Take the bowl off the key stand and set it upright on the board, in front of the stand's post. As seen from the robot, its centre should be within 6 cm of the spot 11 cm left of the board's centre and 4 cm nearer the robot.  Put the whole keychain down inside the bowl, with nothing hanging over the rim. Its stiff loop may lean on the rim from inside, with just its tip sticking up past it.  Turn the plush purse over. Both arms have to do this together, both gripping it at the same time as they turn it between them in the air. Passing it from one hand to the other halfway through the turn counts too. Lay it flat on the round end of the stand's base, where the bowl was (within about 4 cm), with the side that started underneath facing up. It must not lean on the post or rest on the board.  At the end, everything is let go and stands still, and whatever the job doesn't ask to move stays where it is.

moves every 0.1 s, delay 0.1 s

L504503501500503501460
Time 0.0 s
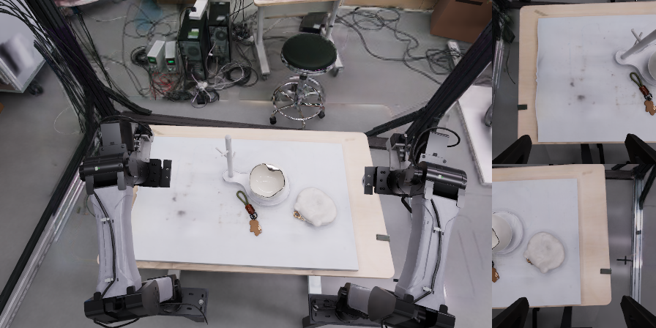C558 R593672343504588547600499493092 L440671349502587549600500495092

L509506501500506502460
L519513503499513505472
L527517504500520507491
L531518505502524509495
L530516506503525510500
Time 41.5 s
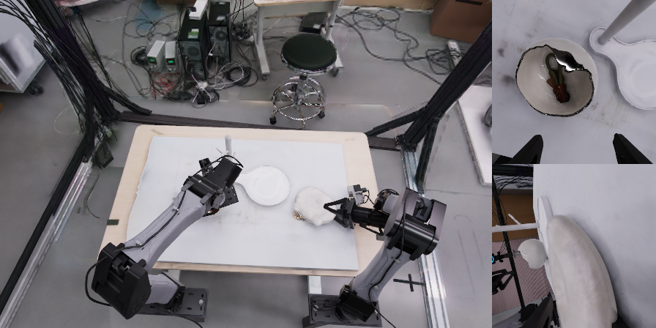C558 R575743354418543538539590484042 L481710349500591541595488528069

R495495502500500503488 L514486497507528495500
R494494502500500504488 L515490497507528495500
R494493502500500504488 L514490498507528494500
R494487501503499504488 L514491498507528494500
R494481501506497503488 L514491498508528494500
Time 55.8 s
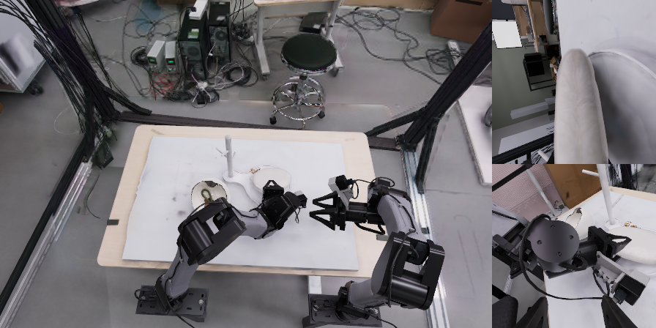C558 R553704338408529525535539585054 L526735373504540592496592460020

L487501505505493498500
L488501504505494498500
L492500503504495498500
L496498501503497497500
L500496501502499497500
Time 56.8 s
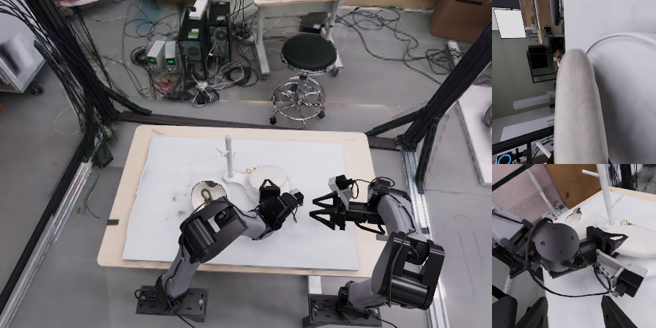C558 R553704338408529525535539585054 L523736374499536593501593464024

L501501496500500500515
L501503494
L501503489
L502502485
L504501473
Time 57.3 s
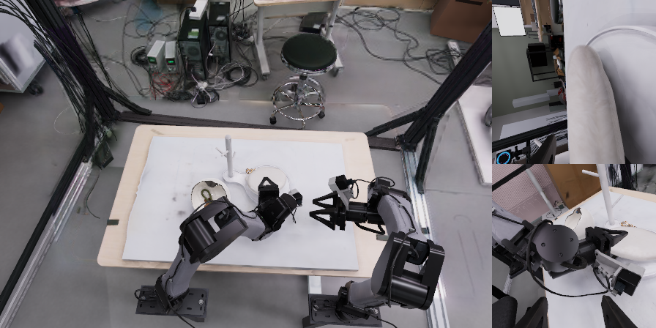C558 R553704338408529525535539585054 L521737374498536593501593464044

L508499463
L508491456
L506481455
L502477468
L499468466
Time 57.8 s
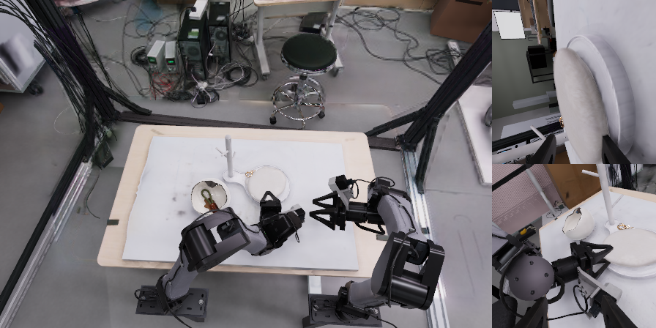C558 R553704338408529525535539585054 L524737360500535594501594465044

L496462460499499503500
L495464461498499504500
L495469466498500504500
L492484481498498505500
L493491490499498506500
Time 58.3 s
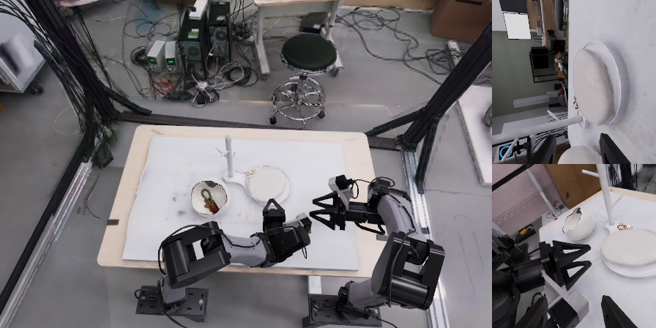C558 R553704338408529525535539585054 L524726348501535594504594465044

L497490495500499504500
L501488495
L503488496
L503488496
L503489496
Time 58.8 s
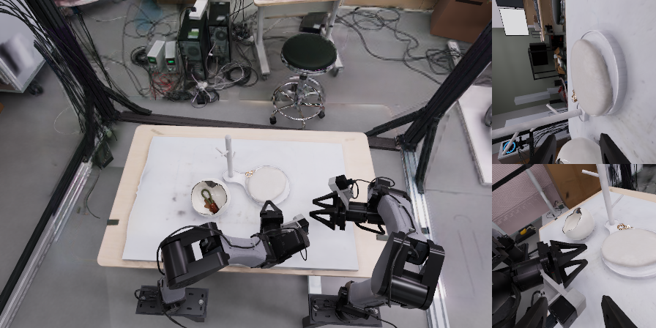C558 R553704338408529525535539585054 L523727347498535594501594465044

L501491498
L500495499
hold
hold
hold
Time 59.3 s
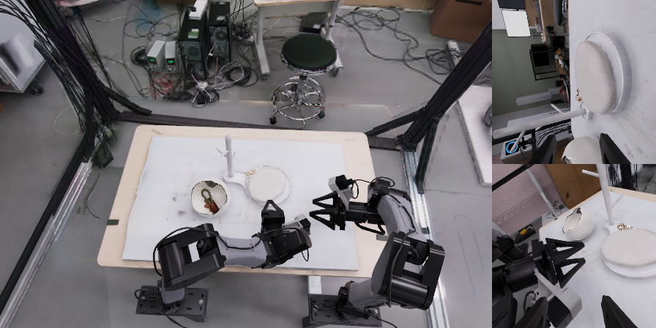C558 R553704338408529525535539585054 L523724346498535594501594465044

hold
hold
hold
hold
hold
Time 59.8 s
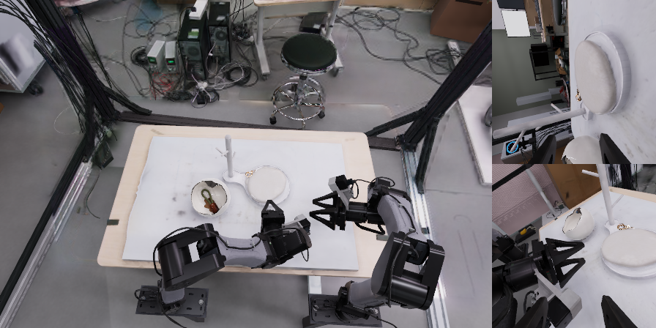C558 R553704338408529525535539585054 L523724346498535594500594465044

hold
hold
hold
hold
hold
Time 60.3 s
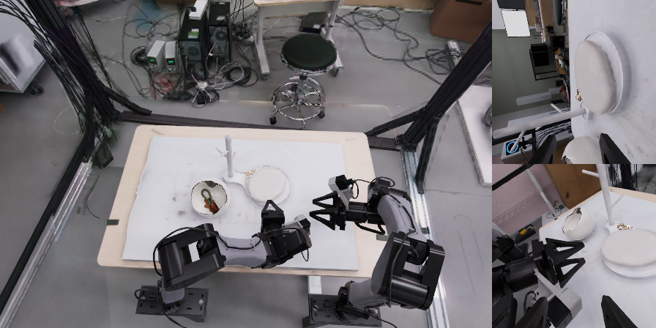C558 R553704338408529525535539585054 L523724346498535594500594465044

hold
hold
hold
hold
hold
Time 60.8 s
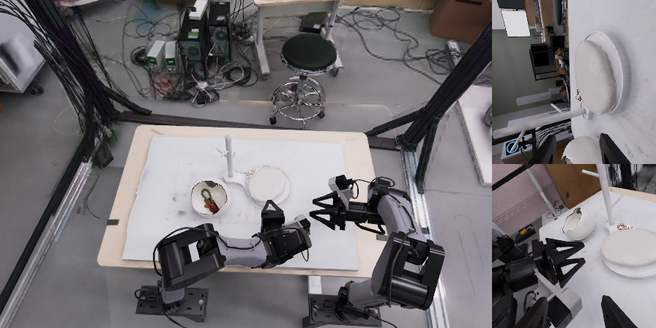C558 R553704338408529525535539585054 L523724346498535594500594465044

done
